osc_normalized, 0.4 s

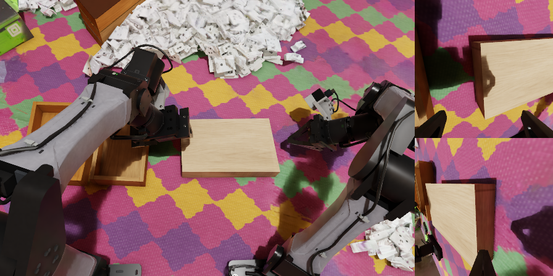R 311 -272 71, 15 69 -71, 5 -72 -70, 0. L 301 33 105, 11 -39 -91, 0 -92 39, 88. Camera 0 8 716, 44 -9 -90, -3 -100 8

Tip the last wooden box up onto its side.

[0.000, 0.000, 0.000, 0.000, 0.000, 0.000, 1.00, -0.003, -0.068, -0.017, -0.104, 0.064, 0.001, -0.94]
